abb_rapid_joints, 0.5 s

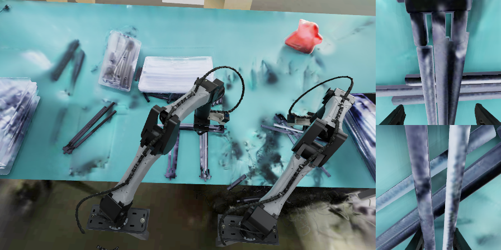R joints -35 150 138 -79 -2 -114, 409 -509 23, 0 5 -100, 98 -19 -1, 34. L joints -34 148 135 -79 0 55, 406 -43 28, -2 3 -100, -100 -1 2, 79. Camera -111 -3 869, 52 2 -85, 7 -100 3
T_ROB_R: MoveAbsJ [-34.9,150.1,137.7,-79.0,-2.2,-114.2], vmax, fine, tool0;
T_ROB_R: g_MoveTo 34.0;
T_ROB_L: MoveAbsJ [-33.7,148.5,135.2,-78.9,-0.4,55.1], vmax, fine, tool0;
T_ROB_L: g_MoveTo 79.0;

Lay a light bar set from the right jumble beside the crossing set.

T_ROB_R: MoveAbsJ [-34.3,142.8,135.3,-81.1,-1.9,-113.8], vmax, fine, tool0;
T_ROB_R: g_MoveTo 0.0;
T_ROB_L: MoveAbsJ [-33.0,140.9,130.8,-78.7,-0.4,54.3], vmax, fine, tool0;
T_ROB_L: g_MoveTo 80.4;
